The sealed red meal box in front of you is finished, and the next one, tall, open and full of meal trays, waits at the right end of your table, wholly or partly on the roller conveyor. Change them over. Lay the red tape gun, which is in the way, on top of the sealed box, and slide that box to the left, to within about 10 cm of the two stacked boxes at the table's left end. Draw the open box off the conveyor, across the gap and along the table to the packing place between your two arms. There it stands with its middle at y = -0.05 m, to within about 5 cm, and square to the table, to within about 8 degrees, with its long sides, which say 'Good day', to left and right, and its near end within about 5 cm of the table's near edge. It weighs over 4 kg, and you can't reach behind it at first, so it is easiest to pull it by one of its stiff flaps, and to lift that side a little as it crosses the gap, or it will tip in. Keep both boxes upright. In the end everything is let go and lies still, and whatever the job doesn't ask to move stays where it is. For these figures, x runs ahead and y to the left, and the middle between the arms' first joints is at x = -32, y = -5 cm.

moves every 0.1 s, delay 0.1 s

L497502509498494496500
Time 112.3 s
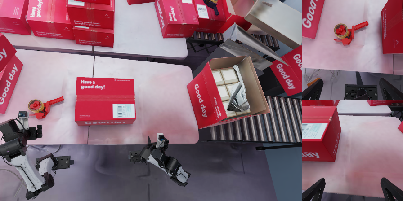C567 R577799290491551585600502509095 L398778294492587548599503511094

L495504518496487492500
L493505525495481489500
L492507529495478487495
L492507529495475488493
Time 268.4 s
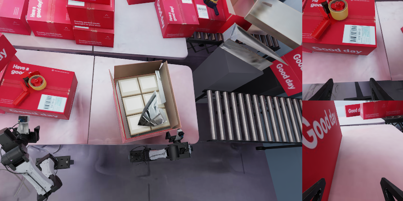C567 R622837311479522595597513518094 L401774293499575566600500501061

R477480497502510545500
R478479497502511547500
R479478497503511547500
R481478498503511546500
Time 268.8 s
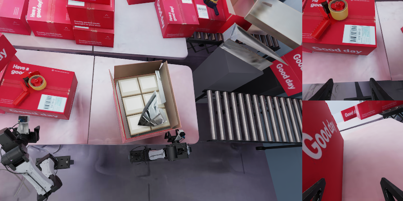C567 R620834310482519597593534511094 L401774293499575566600500501061

R479478498504510547500
R478479499504510549500
R478479499504510550500
R477480499505510550500
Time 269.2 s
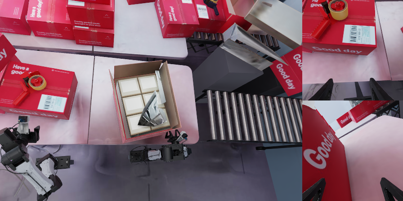C567 R620830309489516598585552501094 L401774293499575566600500501061

R470485502505506545500
R463491504505501541500
R457495506505497537500
R450496508505495537500
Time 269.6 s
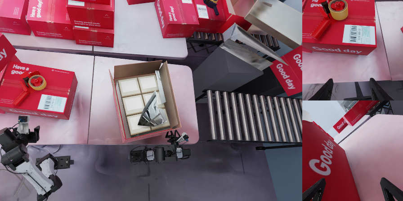C567 R620828308496516599577563493094 L401774293499575566600500501061

R443497509504494537500
R436498510504492538500
R434497509505492536500
R435496507506493534500
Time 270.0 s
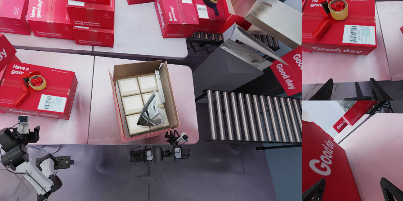C567 R618828308496517598576564492093 L401774293499575566600500501061

R435495504506494531500
R434493503506494529500
R434493502506494528500
R434494501506495528500
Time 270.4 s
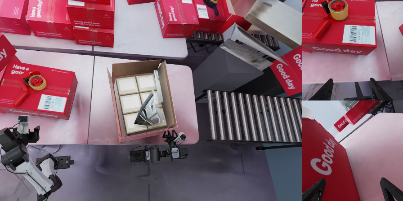C567 R613827308495517598579561494093 L401774293499575566600500501061

R434495500505496528500
R435495499505496527500
R436494499505497527500
R435495499505497528500
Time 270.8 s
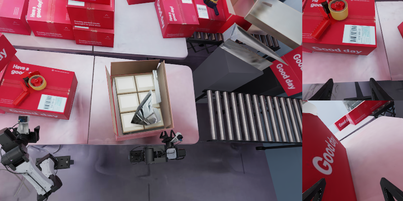C567 R609825307496516599585552495094 L401774293499575566600500501061

R500500500500500500500
R500500500500500500500
R503503502500499504500
R494504501500499510500
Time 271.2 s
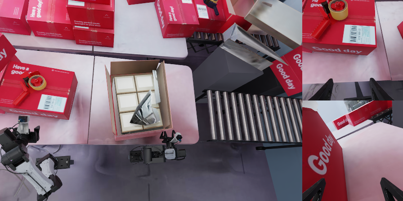C567 R611825306499516599592540494094 L401774293499575566600500501061

R489502501500499513500
R487502501501499514500
R487503501501499515500
R486503501501499515500
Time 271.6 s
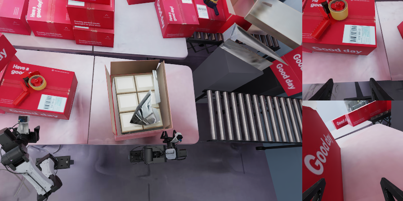C567 R612825306499517599593537494094 L401774293499575566600500501061

R486503501500499515500
R483501514501492514500
R480500527502484512500
R478498536502479512500
R481497537502478512500
R481495536502479511500
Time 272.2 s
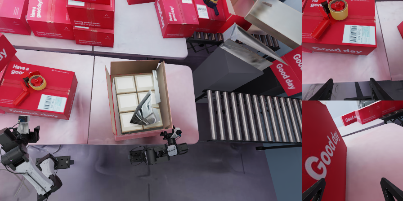C567 R609824315483516597594534511094 L401774293499575566600500501061

R479495535502478511500
R475496533501478511500
R474495532501477511500
R470496530500477511500
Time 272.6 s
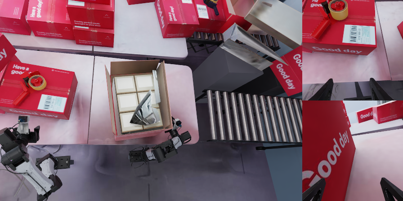C567 R606823329461515591590527534094 L401774293499575566600500501061

R468496528499477512500
R463499512495483517500
R461500497491489521500
R458500486488494524500
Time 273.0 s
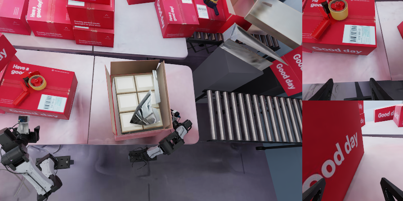C567 R601822340441515580581521555094 L401774293499575566600500501061

R460499485486495525500
R460498485486496526500
R456497485485495527500
R449497484483494529500
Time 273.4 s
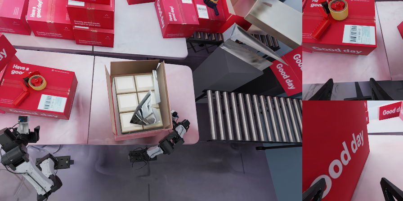C567 R598823339439515578579524557094 L401774293499575566600500501061

R443498482480493532500
R439501481477492534500
R436504479474491537500
R432507478471490540500
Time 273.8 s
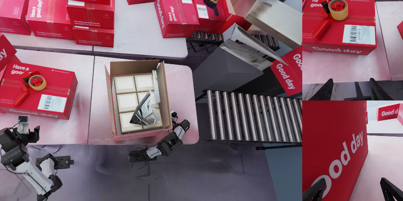C567 R597823339441516579580521556094 L401774293499575566600500501061

R428510475469489541500
R430509475470489540500
R500500500500500500500
R500500500500500500500
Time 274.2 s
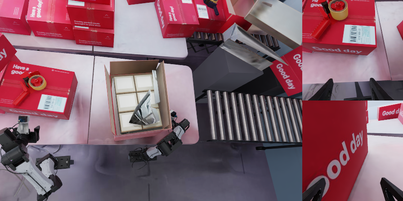C567 R596823340440517578580519557094 L401774293499575566600500501061

hold
R493501497496499505500
R491502495494499509500
R490502494493499510500
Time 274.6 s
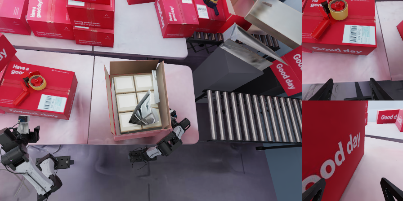C567 R598823342442517579581508558094 L401774293499575566600500501061

R490502493493500511500
R489503493492500511500
R488503493492500512500
R487504492491499513500
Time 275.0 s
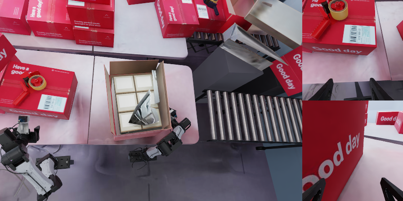C567 R599822342442517580581505558094 L401774293499575566600500501061

R487504491491499513500
R486504490490500514500
R487504491491500514500
R487504492491500514500
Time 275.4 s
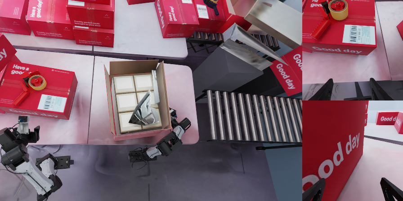C567 R599822342442517580581505558094 L401774293499575566600500501061

R486504491491499514500
R486504491490499514500
R486504490490499514500
R486504491490499514500
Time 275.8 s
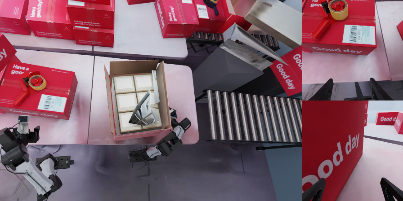C567 R599822342442517580581505558094 L401774293499575566600500501061

R487504492491500514500
R487504492491500513500
R487504492491500513500
R486505491490499514500
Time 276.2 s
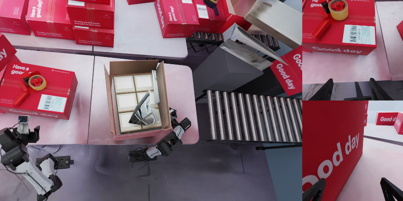C567 R599822343442517580581504558094 L401774293499575566600500501061

R486505490490499514500
R486505490490500514500
R487504491490500514500
R487504492491499514500
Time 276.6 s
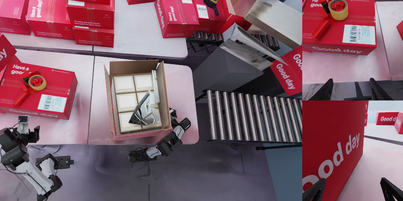C567 R599822342442517580581504558094 L401774293499575566600500501061

R486504491490499514500
R486504491490499514500
R487504492491500514500
R487504492491500513500
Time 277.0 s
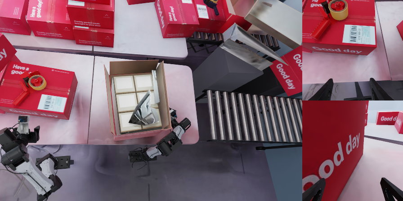C567 R599822342442517580581505558094 L401774293499575566600500501061

R487504492491500513500
R486505491490500514500
R486505490490500514500
R485505490490499514500
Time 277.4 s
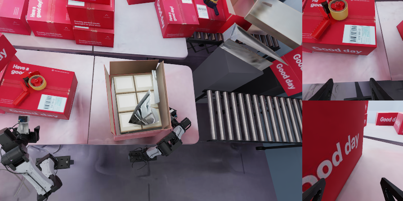C567 R600822343442517580581504558094 L401774293499575566600500501061

R485505490490499514500
R478502486487498521500
R471499485483497528500
R464496484481496533500
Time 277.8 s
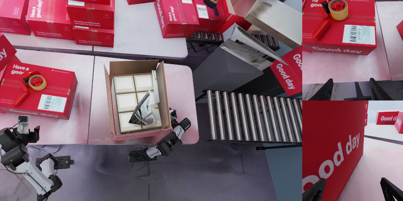C567 R599822342442517579581508558094 L401774293499575566600500501061

R461492484480496536500
R458489484480496539500
R454486483479496542500
R445483482478494547500
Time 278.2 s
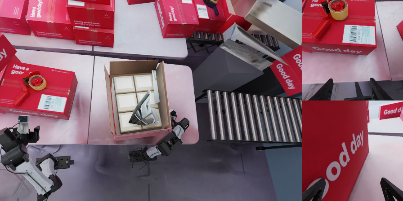C567 R596823341440518578579521557094 L401774293499575566600500501061

R438480480477493552500
R434483479476492554500
R431485479476490554500
R429488479476489552500
